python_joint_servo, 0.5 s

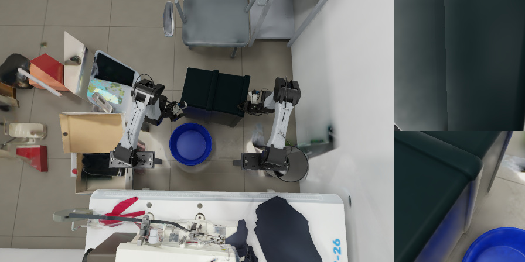R joints 161 166 50 65 37 36, -302 -94 501, -27 74 -61, 94 35 1, 56. L joints 168 175 76 18 -42 5, -351 272 419, -25 -63 -74, 13 73 -67, 42. Camera 18 -6 1705, -16 0 -99, -2 100 0
right.servo_j([2.802, 2.891, 0.878, 1.132, 0.647, 0.624])
right.gripper.move(0.056)
left.servo_j([2.927, 3.052, 1.324, 0.314, -0.734, 0.080])
left.gripper.move(0.042)

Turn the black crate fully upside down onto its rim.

right.gripper.move(0.057)
left.servo_j([2.926, 3.055, 1.338, 0.316, -0.715, 0.093])
left.gripper.move(0.024)
